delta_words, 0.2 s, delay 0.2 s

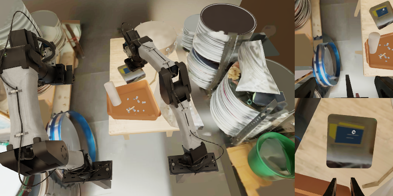R -84 723 659, -23 92 31, 84 2 54, 23. L -335 527 428, -2 88 47, 100 -2 8, 92. Camera 833, -1 84 54, 100 1 0

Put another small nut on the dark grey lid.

R right 33 up 13 near 129 tipnear 11 cw 2 tipright 8 open 1 L right 0 tipaway 0
